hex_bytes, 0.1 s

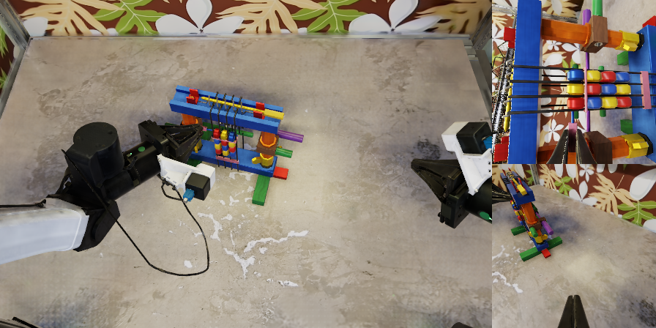R 262 534 281, -60 41 69, 76 0 65, 0. L -94 568 371, 71 21 67, -6 97 -24, 8. Camera 720, -1 88 48, 100 1 0

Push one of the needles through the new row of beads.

800800800800800800FFF8177FF80A800800800FFF
